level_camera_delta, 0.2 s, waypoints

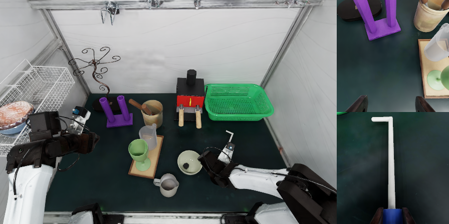R 256 758 344, 40 61 68, 86 2 -51, 22. L -302 533 331, 14 74 66, 98 1 -22, 56. Camera 792, -1 76 65, 100 1 0

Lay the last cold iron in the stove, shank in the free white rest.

R503517497499499499478 L500500500500500500499
